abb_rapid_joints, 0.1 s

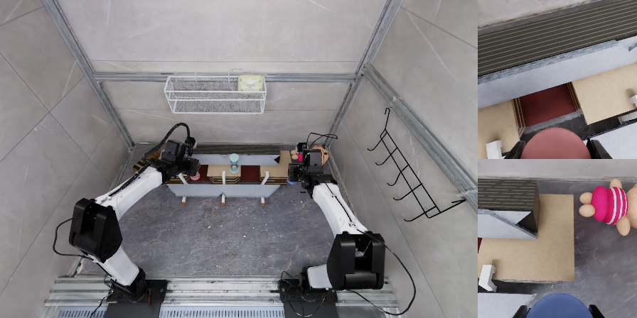R joints 2 81 62 -22 0 0, 411 -299 196, 74 1 -67, 2 -100 0, 42. L joints -21 98 78 -25 -2 -1, 449 142 184, 66 -22 -71, -32 -95 0, 43. Camera -125 -53 888, 65 -1 -76, 0 -100 0
T_ROB_R: MoveAbsJ [1.5,81.3,61.7,-21.8,-0.1,-0.2], vmax, fine, tool0;
T_ROB_R: g_MoveTo 42.5;
T_ROB_L: MoveAbsJ [-20.9,97.6,78.1,-25.5,-1.9,-1.0], vmax, fine, tool0;
T_ROB_L: g_MoveTo 42.5;

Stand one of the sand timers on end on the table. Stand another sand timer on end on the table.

T_ROB_R: MoveAbsJ [-1.8,74.2,54.3,-19.0,-0.5,-0.4], vmax, fine, tool0;
T_ROB_R: g_MoveTo 36.5;
T_ROB_L: MoveAbsJ [-16.9,89.9,72.2,-23.2,-3.5,-2.1], vmax, fine, tool0;
T_ROB_L: g_MoveTo 35.9;
